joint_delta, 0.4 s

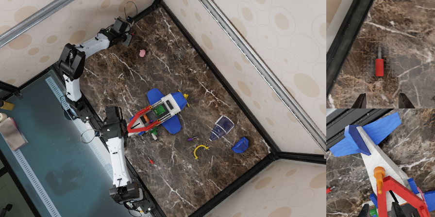R joints 68 105 101 -83 0 -83, 133 13 187, -1 3 -100, 51 86 2, 25. L joints 18 116 79 -23 -4 -4, 462 469 62, 44 22 -87, 40 -92 -3, 36. Camera 262 -157 1346, 9 12 -99, 81 -59 0

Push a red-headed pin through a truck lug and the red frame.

R500508512486500501501 L501505510505501502501
